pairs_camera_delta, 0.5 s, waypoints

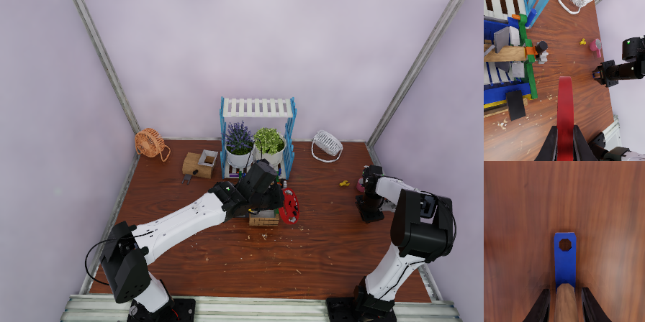R 483 218 938, 25 61 76, 6 77 -64, 33. L 118 115 754, 62 12 78, 78 -23 -59, 15. Camera 882, 0 -63 -77

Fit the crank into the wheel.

R: position x=+0 y=+0 z=+0 rotation rx=+0.0 ry=-0.1 rz=+0.1 grip=-33 | L: position x=+0 y=+0 z=+0 rotation rx=+0.1 ry=+0.0 rz=-0.1 grip=-15
